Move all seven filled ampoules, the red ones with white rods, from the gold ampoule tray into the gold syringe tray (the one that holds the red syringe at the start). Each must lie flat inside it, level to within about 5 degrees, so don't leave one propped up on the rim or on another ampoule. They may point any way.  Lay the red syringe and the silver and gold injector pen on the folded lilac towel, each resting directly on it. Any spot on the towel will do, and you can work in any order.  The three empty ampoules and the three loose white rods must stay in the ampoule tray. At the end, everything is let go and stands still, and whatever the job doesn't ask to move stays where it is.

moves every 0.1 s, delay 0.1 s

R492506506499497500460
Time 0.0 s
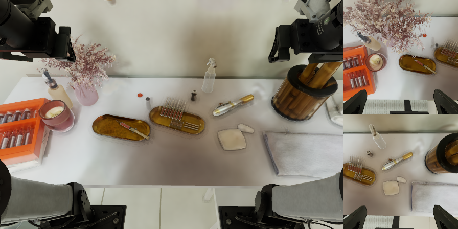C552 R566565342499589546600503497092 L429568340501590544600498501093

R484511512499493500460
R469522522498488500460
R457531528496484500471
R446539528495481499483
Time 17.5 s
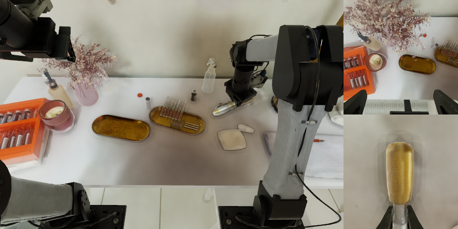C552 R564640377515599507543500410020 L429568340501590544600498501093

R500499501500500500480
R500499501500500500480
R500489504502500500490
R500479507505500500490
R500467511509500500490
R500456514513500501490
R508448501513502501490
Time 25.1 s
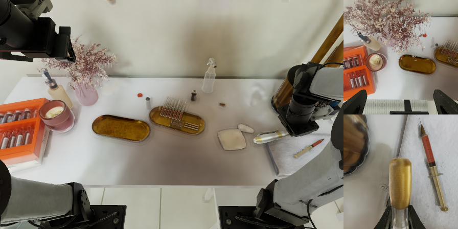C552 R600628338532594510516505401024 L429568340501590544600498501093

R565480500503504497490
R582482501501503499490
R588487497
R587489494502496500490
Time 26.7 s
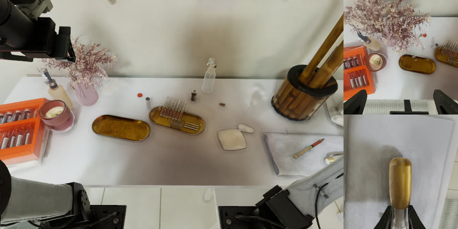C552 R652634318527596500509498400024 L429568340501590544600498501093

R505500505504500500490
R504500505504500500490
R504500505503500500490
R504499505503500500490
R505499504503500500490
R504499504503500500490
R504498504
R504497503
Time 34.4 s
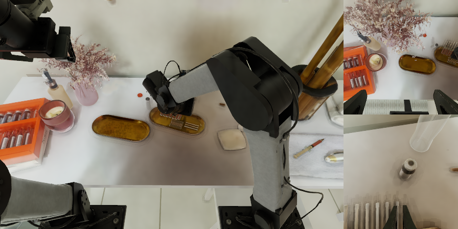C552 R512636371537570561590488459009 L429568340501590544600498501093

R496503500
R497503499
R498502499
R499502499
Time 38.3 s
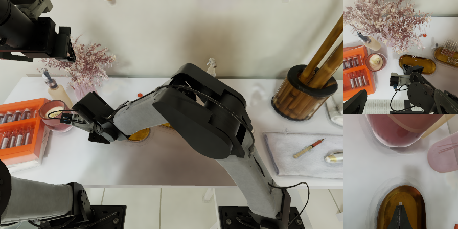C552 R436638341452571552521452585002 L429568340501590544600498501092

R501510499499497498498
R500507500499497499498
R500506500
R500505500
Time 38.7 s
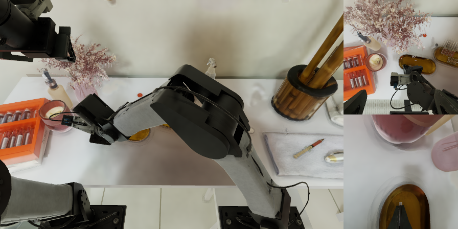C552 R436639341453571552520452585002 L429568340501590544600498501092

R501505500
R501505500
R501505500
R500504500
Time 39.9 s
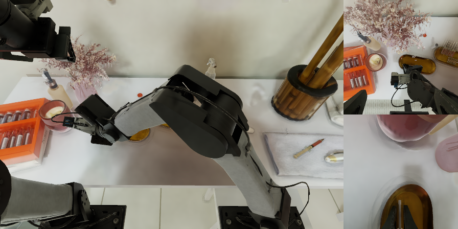C552 R436640341452572550518452586010 L429568340501590544600498501092

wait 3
R498489501501500502500
R496478502502500504500
R495467502503500506500
R493456503504500508500
R509456501500508507500
R525459499496517506500
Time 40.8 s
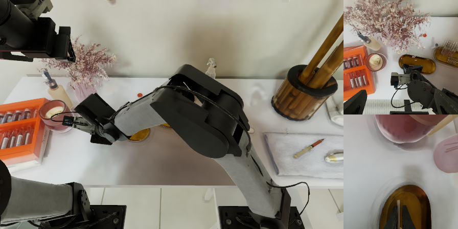C552 R436637341452572550519453586008 L429568340501590544600498501092

R549471501491532505500
R565482506488543505500
R574486518490554508500
R576483531495561512500
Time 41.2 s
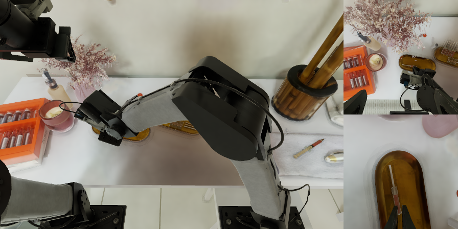C552 R451636339469580552541461583008 L429568340501590544600498501092

R575478543501565517500
R574475548506566519500
R574472549510564520500
R573471548514562520500
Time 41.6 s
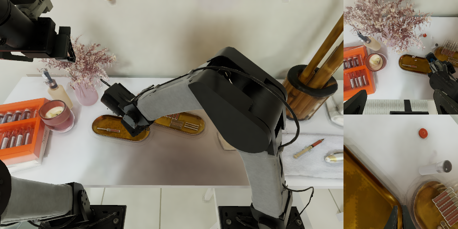C552 R478636353503581559588470536008 L429568340501590544600498501092

R569470543517556519500
R564470539518551517500
R555473531517542514500
R546475526516535512500
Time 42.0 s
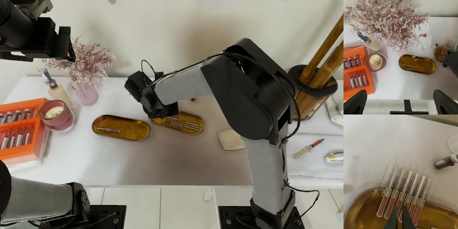C552 R500634366526576559596480483008 L429568340501590544600498501092

R529482520513525508500
R517489514510517505500
R507493511508509502500
R503497509506505500500
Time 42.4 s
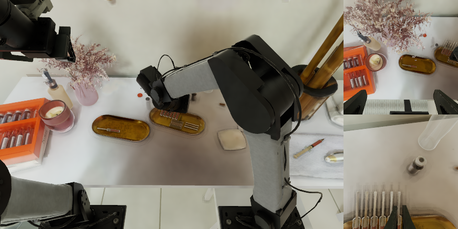C552 R507633370533574559592488463008 L429568340501590544600498501092

R502497509504504499500
R502495507504503499500
R502492508504503500500
R502490508504502500500
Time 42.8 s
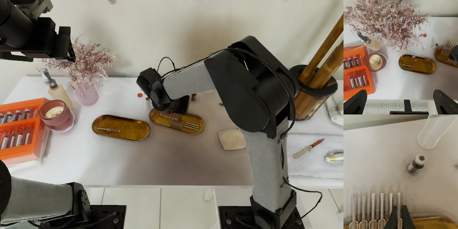C552 R507635370534574558592488462008 L429568340501590544600498501092

R501490508504502500500
R501491508504502500500
R500491507504502500500
R501494504503501500500
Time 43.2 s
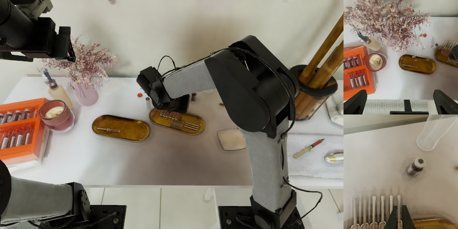C552 R507633371535573559591488460008 L429568340501590544600498501092

R501496502
R500498501
hold
hold
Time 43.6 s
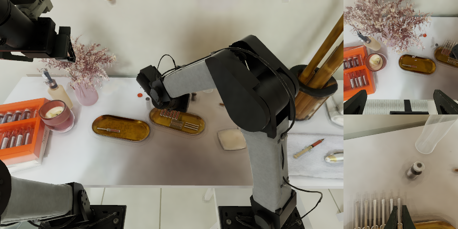C552 R508632372536571560591489459008 L429568340501590544600498501092

hold
R500502501500499498500
R501503502500499496500
R502507502499498495500
R502512501498498495500
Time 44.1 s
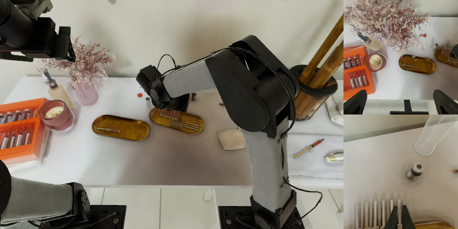C552 R508632372536570561590489459008 L429568340501590544600498501092

R501514500497498495500
R502514498497498495500
R501510499497498496500
R501507499498498497500
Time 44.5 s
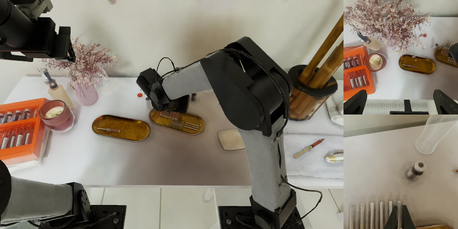C552 R508635373538570561590486459008 L429568340501590544600498501092

R501506499498498497500
R501506499498499497500
R501506498498499497500
R501506498498499498500
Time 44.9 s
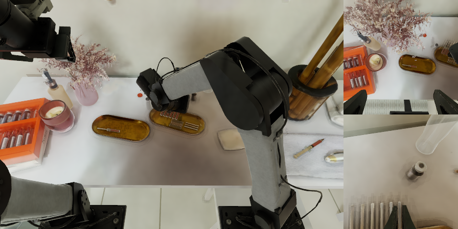C552 R508635373538570561590486460008 L429568340501590544600498501092

R500505498498499498500
R500503499
R500502499
hold
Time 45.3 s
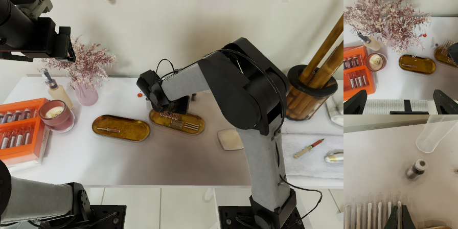C552 R508637372539570560590484460008 L429568340501590544600498501092

hold
hold
hold
R499499500500499500492
R499500500500499500492
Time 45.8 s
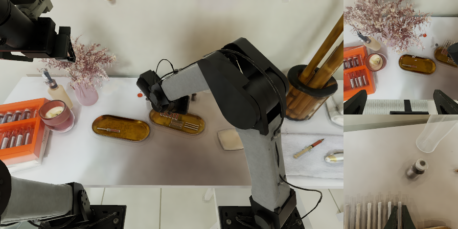C552 R508636372539570560590483461003 L429568340501590544600498501092

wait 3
R498489502502500503498
R496479503504500505498
R495468504507500507498
R494456506509500509498
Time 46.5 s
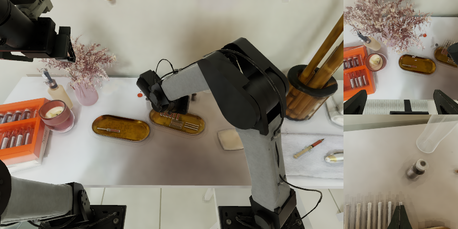C552 R508636372539570560591483461003 L429568340501590544600498501092

R480460497504490506498
R467472486498479501498
R448491471491463493498
R433505457486450488498
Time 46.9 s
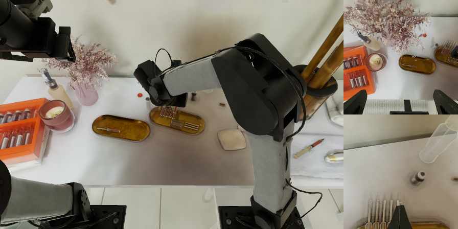C552 R503627372530569566595488470003 L429568340501590544600498501092

R428511449484441483498
R428512448485438482498
R426507450490435483498
R424506451493433485498
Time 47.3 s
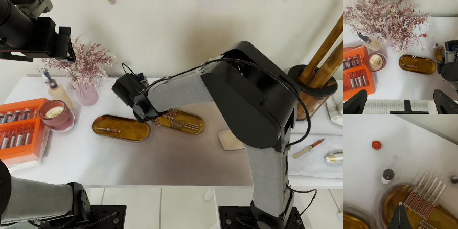C552 R479631358503575566592473527003 L429568340501590544600498501092

R421505457500433487498
R419505464504433489498
R423506477509441491498
R429506485512447494498
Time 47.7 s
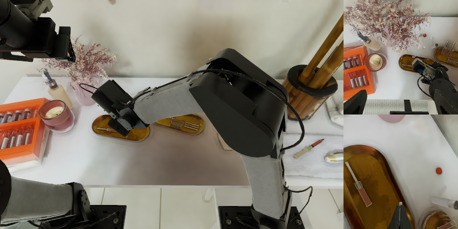C552 R452631346467575558549461578003 L429568340501590544600498501092

R443505493512460497498
R454505496510469498498
R471509494504480498498
R483513492500487498498
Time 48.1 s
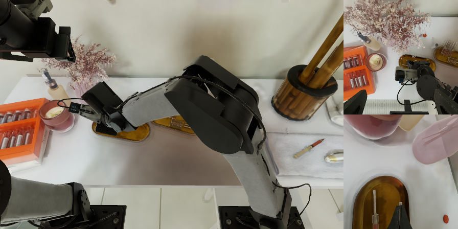C552 R440633347453569554524451584003 L429568340501590544600498501092

R490513491498492498498
R492513492498494499498
R493511492497495500498
R494510492497496500498
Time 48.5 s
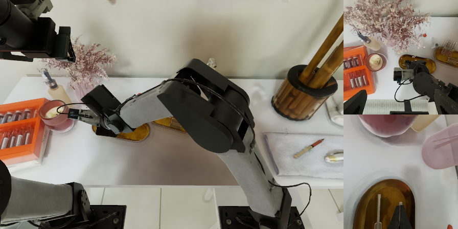C552 R439638347452571552517450585003 L429568340501590544600498501092

R494507492497496501498
R493504493497497501498
R493503493497497502498
R493503493498497502498
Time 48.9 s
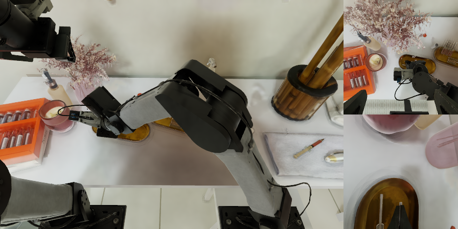C552 R439639347453572551516450585003 L429568340501590544600498501092

R494503493497497502498
R494503493497497501498
R495503493497497501498
R496502495
R497500496
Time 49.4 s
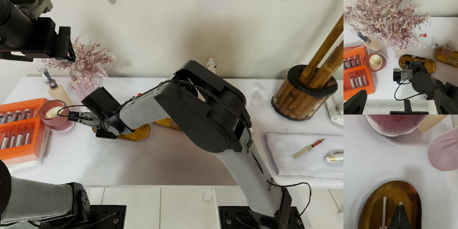C552 R438640346451572549515452586003 L429568340501590544600498501092

R499500498
R499500500
hold
hold
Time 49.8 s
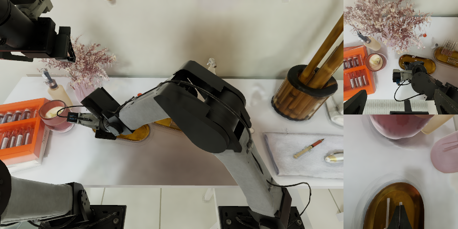C552 R437639345450572548514452587003 L429568340501590544600498501092

hold
hold
R501500501500501500514
R501500501500501500507
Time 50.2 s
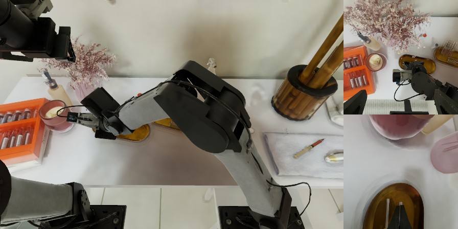C552 R437639345450572548514452587005 L429568340501590544600498501092

hold
hold
hold
hold
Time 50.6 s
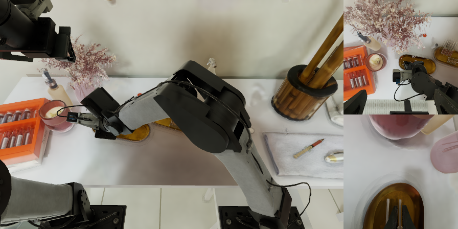C552 R437639345450572548514453587008 L429568340501590544600498501092

hold
R499489501502500502500
R497479502503500503500
R496468502504500505500
R494456503505500508500
R509461496499505506500
R523466489492510503500
R547481486484522500500
R563495486479531498500
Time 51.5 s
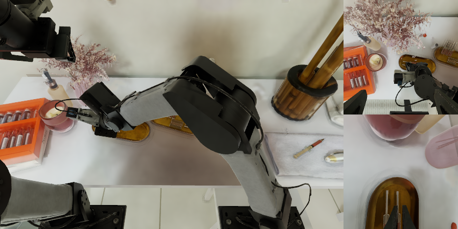C552 R443634342455577545521460589008 L429568340501590544600498501092

R573496502481544500500
R574490516486554503500
R572479537494562508500
R569472548501565511500
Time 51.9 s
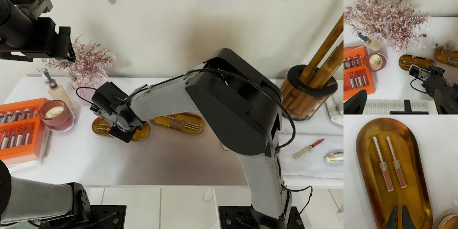C552 R464636342481588543558475577008 L429568340501590544600498501092

R565467554507565514500
R561462557511565516500
R557456560516564518500
R556455560519563519500
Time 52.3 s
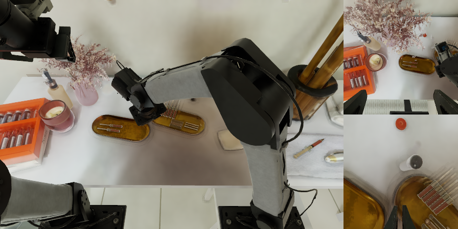C552 R481632357502587550592479533008 L429568340501590544600498501092

R557467551519558515500
R558481542517553512500
R549503523510539505500
R540518508504527499500
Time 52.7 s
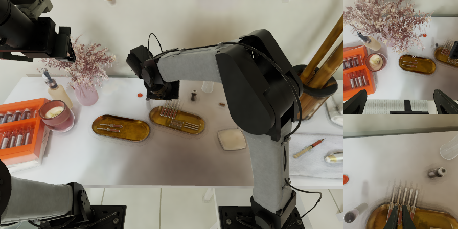C552 R499623374523580555595493470008 L429568340501590544600498501092

R526521500501515497500
R518518498500508496500
R514515499500505496500
R513515499500504495500
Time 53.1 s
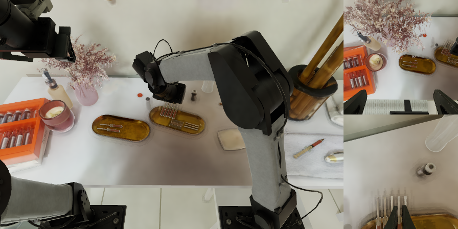C552 R502629374529580552591492460008 L429568340501590544600498501092

R513512499500503495500
R512508500501502496500
R512504500501502497500
R512504499501502496500
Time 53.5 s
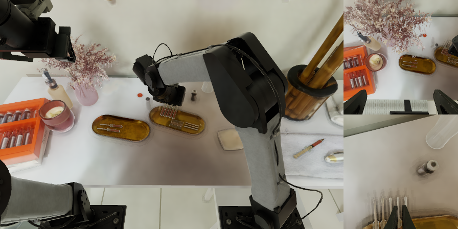C552 R503631374530580551591491459008 L429568340501590544600498501092

R513504498500502496500
R513504498500502496500
R511502499500501497500
R507500501
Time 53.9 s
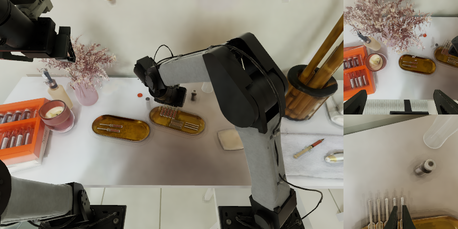C552 R505632374533580550590489458008 L429568340501590544600498501092

R503498501
R500498501
R499498500
R499498500
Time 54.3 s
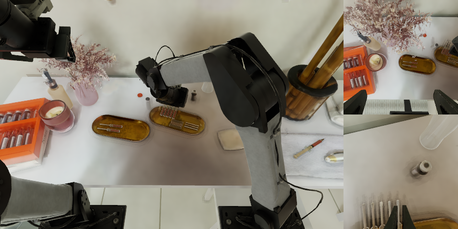C552 R506633374534579551590488458008 L429568340501590544600498501092

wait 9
R499501501
R498503502501499500500
R498507502500499499500
R500510500498499497500
R501513499497499497500
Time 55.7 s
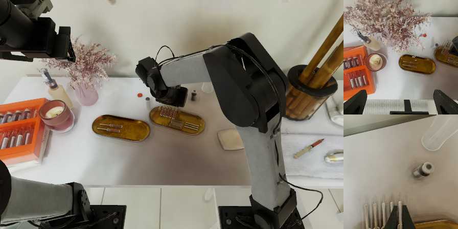C552 R505632374533579552590489459008 L429568340501590544600498501092

R501515499497499497500
R501515498497499497500
R501514498497500497500
R501513498498500498500
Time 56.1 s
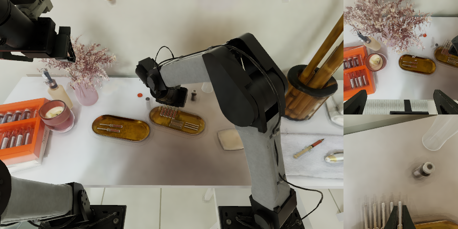C552 R505633374533579552591488459008 L429568340501590544600498501092

R501513499498500498500
R501513498498500498500
R502512498497500497500
R501510498498500498500
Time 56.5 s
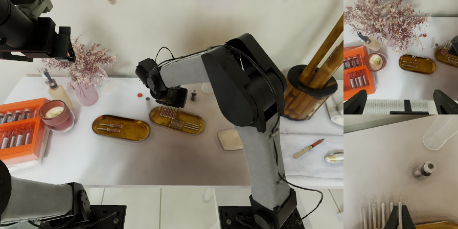C552 R505634374534579551591488460008 L429568340501590544600498501092

R500505499
R500501500
hold
hold
R500500501500500500492
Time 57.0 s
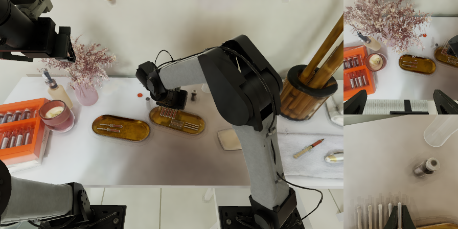C552 R506636374535579550590486460008 L429568340501590544600498501092

R500500501500500500492
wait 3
R498489502502500502498
R497478504504500503498
R495467505507500505498
R494455507509500507498
R482447501506489507498
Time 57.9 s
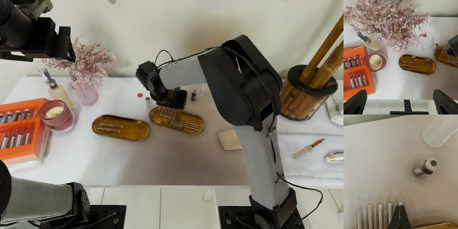C552 R505635374534579551591487460003 L429568340501590544600498501092

R471443494502477505498
R457453480495461501498
R444467467489449497498
R438484454485441493498
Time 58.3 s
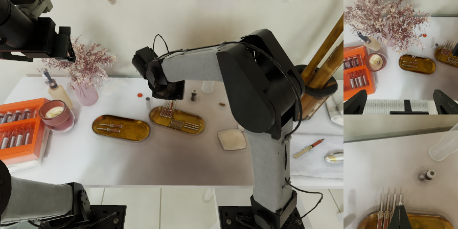C552 R498623372522579557597488480003 L429568340501590544600498501092

R438495447484437491498
R441502441485435491498
R442505439486434492498
R443505441489435495498
